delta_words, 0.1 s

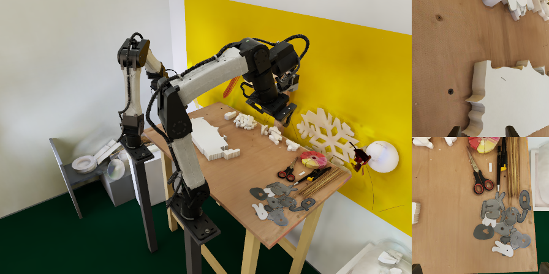R 207 430 745, 37 89 28, 59 1 -81, 94. L -107 665 1242, 77 59 -24, 32 -68 -65, 35. Camera 740, 0 56 83, 100 0 0

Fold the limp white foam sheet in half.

L right 1 down 3 near 5 tipnear 4 tipright 3 close 1
